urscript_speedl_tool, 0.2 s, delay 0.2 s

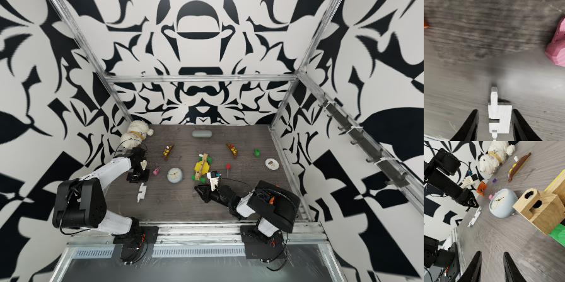R -68 712 252, -87 23 44, 46 71 53, 24. L -405 755 305, -19 98 -2, 98 19 8, 37. Camera 801, 0 78 63, 100 -1 0

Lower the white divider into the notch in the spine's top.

speedl(in_tool([0.001, 0.002, -0.001, 0.00, 0.00, 0.00]), a=5) # right
rq_move(185) # right
speedl(in_tool([0.000, 0.000, 0.000, 0.00, 0.00, 0.00]), a=5) # left
rq_move(155) # left
